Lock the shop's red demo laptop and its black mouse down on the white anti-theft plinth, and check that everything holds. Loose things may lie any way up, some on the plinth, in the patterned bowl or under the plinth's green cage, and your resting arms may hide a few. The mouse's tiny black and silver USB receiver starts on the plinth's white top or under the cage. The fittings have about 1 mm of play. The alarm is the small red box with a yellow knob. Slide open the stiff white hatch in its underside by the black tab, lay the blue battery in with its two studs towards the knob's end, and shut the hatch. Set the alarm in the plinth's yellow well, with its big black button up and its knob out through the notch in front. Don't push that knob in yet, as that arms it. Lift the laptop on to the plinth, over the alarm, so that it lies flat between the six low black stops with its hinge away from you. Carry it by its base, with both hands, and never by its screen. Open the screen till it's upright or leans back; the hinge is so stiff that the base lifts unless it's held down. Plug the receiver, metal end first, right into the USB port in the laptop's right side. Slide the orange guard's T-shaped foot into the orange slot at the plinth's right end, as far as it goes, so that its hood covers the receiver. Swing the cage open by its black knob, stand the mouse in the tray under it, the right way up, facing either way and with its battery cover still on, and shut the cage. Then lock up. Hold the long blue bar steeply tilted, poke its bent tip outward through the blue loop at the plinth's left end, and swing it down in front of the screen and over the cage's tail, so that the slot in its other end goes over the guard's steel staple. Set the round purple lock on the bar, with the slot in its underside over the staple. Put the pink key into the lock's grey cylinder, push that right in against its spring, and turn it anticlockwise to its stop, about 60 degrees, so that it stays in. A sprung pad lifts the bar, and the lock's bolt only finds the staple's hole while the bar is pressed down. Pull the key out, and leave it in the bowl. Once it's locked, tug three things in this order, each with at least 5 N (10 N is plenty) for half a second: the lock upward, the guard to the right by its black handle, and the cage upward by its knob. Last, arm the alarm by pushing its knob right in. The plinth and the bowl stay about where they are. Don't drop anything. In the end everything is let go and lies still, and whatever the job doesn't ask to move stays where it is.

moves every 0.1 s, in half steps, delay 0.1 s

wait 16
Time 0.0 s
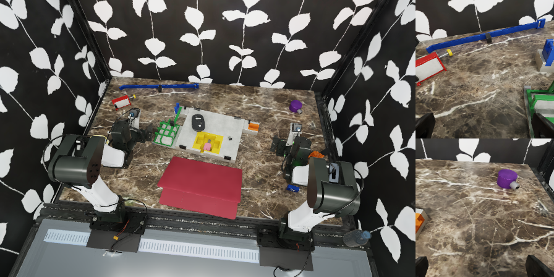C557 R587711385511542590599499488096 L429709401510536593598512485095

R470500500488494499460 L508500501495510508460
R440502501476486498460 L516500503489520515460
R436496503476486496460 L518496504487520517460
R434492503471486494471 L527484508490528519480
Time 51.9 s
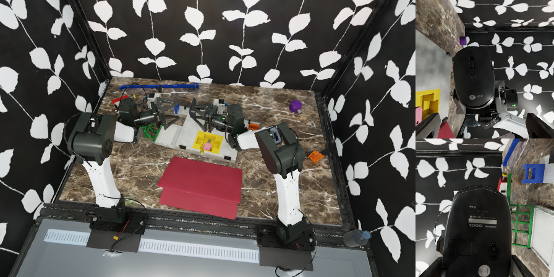C557 R486691401410505544502600493061 L472688401595501532501400501084

R500482496509498507500 L509506507
R500486496508498505500 L509506507
R500492496506498503500 L506504505
R500496498 L504502504
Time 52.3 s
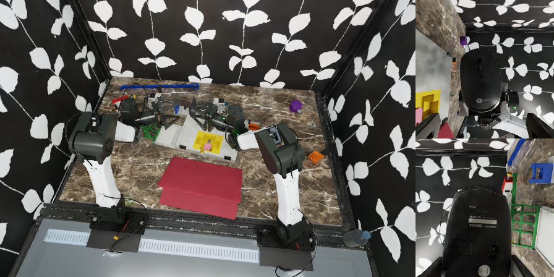C557 R486689401410501543500600497061 L473689402595501532501400502084

hold
hold
hold
hold
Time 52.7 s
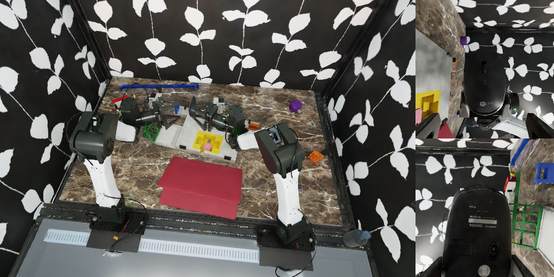C557 R486688401410500543499600498061 L473689402595501532501400502084

hold
L519498506502498502500
L537498513
L552498518502496502500
L548502518498494502500
L534508517496492502500
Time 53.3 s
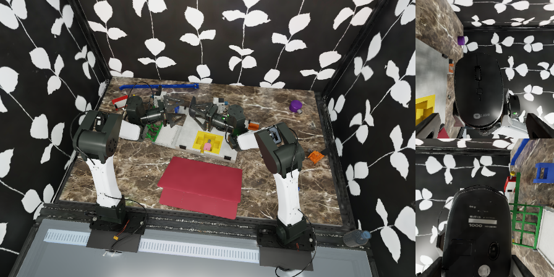C557 R486688401410500543499600498061 L481687403595501531501400500084

L524508518496492502500
L519508516498492502500
L517508515498494502500
L517508511498494502500
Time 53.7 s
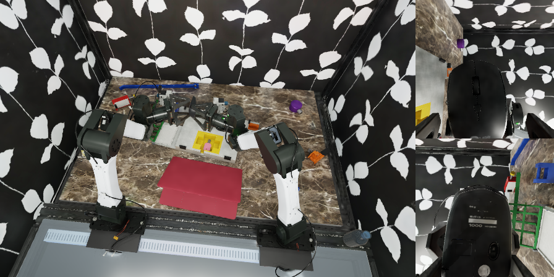C557 R486688401410500543499600498061 L485687405594501534501400500084

L515506511498496502500
L511506509
L511506509
L511506509496496502500
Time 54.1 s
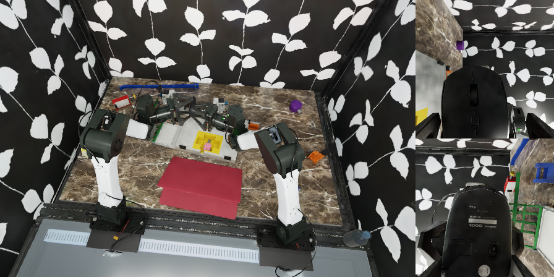C557 R486688401410500543499600498061 L487687406594501535501400500084

L509508507
L504508504
L500508504
L498508502
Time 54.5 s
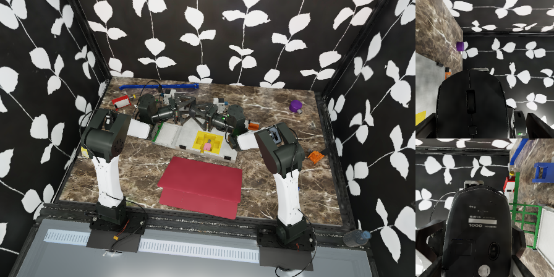C557 R486688401410500543499600498061 L489687407593501536501400501084

L498508502
L498508502
L498506500
L500504500
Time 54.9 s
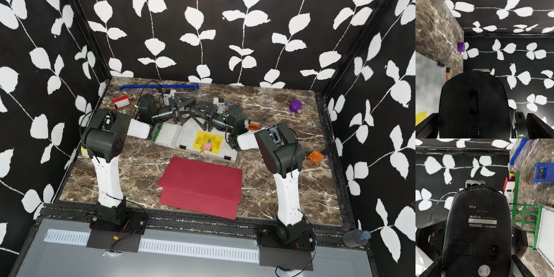C557 R486688401410500543499600498061 L489688407593502536501400502084

hold
hold
hold
hold
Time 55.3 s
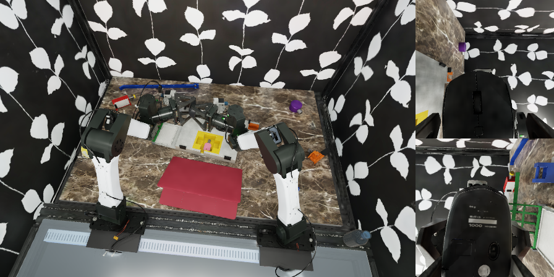C557 R486688401410500543499600498061 L489688407593503536502400503084

L500498500502500502495
L500498500502500500495
L500498500502500500490
L500498500502500500490
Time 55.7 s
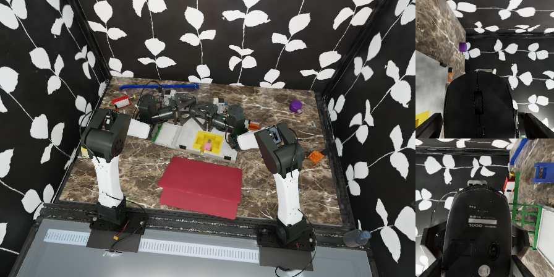C557 R486688401410500543499600498061 L489689407593503536502400502076

L500496500502500500490
L500496500502500500490
L500496500502500500490
L500496500502500500490
